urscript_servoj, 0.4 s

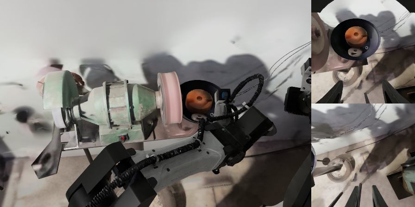R joints -41 82 62 -36 -10 -14, 297 -436 166, 53 -23 -82, -41 -91 0, 21. L joints -67 115 88 -27 -36 -42, 286 -203 144, 73 -20 -65, -24 -97 4, 64. Camera -74 43 765, 60 -12 -79, -20 -98 0
servoj([-0.7072, 1.4277, 1.0771, -0.6255, -0.1738, -0.2376]) # right
rq_move(199) # right
servoj([-1.1729, 2.0059, 1.5389, -0.4795, -0.6350, -0.7350]) # left
rq_move(81) # left

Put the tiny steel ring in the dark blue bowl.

rq_move(198) # right
servoj([-1.1741, 2.0070, 1.5276, -0.5350, -0.6448, -0.7320]) # left
